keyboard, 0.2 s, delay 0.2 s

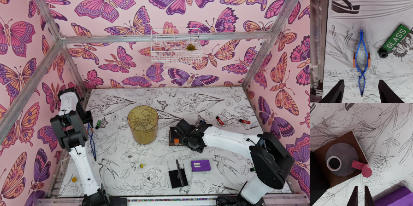R 185 814 392, 15 92 36, 88 4 -48, 9. L -402 823 502, 7 99 -16, 93 0 38, 53. Camera 887, -1 77 64, 100 2 0

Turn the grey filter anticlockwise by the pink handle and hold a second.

R> d1
